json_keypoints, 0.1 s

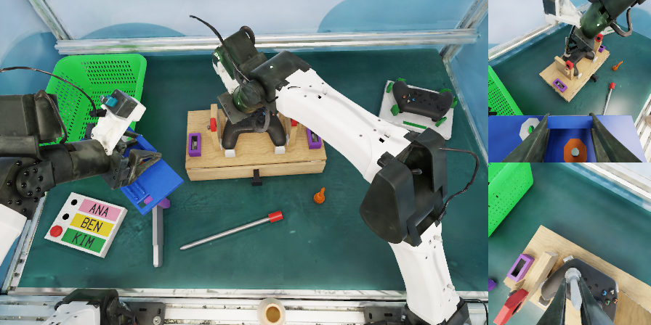R 443 57 150, 45 30 -84, 56 -83 1, 15. L 281 214 238, 55 -53 -64, -69 -72 0, 52. Camera 2 6 708, 47 5 -88, 2 -100 -5
{"right": {"points": [388.2, 21.5, 250.1, 432.9, 72.2, 149.4, 452.7, 42.8, 149.6]}, "left": {"points": [214.8, 278.0, 314.6, 256.0, 188.0, 237.8, 306.0, 239.9, 237.6]}}

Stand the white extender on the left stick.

{"right": {"points": [386.8, 21.2, 248.8, 433.3, 71.1, 148.8, 450.8, 45.1, 148.9]}, "left": {"points": [214.8, 278.1, 314.7, 257.2, 189.2, 238.0, 305.0, 238.8, 237.8]}}
